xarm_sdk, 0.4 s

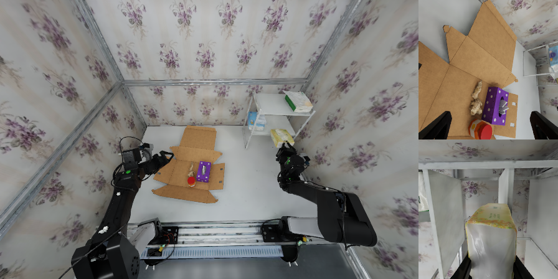R 394 -380 200, 96 -29 0, 0 2 -100, 39. L 316 275 184, 69 -47 -55, 9 -70 71, 90. Camera -56 59 788, 64 -1 -77, -2 -100 1
right.set_servo_cartesian([394.0, -379.6, 199.6, -90.1, 1.0, -107.0])
right.set_gripper_position(353)
left.set_servo_cartesian([316.0, 275.3, 184.1, 128.0, -26.2, 36.9])
left.set_gripper_position(816)

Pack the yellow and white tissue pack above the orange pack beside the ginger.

right.set_servo_cartesian([323.2, -340.4, 204.1, -89.5, 1.1, -96.4])
right.set_gripper_position(288)
left.set_servo_cartesian([320.1, 231.4, 200.9, 107.3, -15.9, 37.5])
left.set_gripper_position(820)
